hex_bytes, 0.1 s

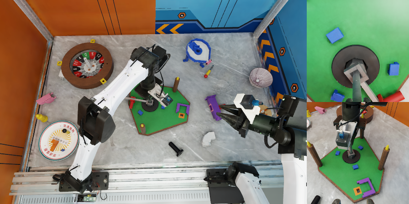R 229 563 185, -77 42 48, 52 -1 85, 24. L -10 726 303, 8 99 -14, -67 -5 -74, 10. Camera 837, 0 93 36, 100 0 0

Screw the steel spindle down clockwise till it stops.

800800800800800800BC27FA7FB7FF80980C7F7EFD
